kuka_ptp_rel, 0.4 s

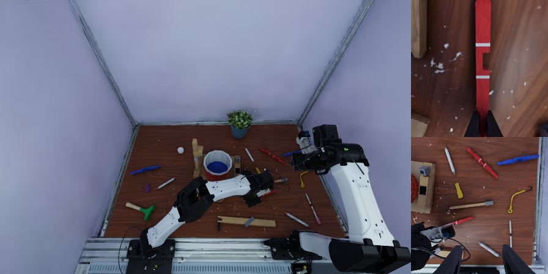R joints -3 74 86 -79 -2 -3, 265 -314 268, 40 0 -92, 1 -100 1, 50. L joints -65 136 110 -53 1 6, 208 -147 23, 7 -18 -98, -94 -33 -1, 10. Camera -104 50 895, 64 3 -77, 1 -100 -3

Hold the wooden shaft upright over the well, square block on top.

R: GRIP(49.7)
L: PTP_REL {A1 -0.02, A2 0.01, A3 -0.23, A4 0.44, A5 0.03, A6 0.00}
L: GRIP(0.0)
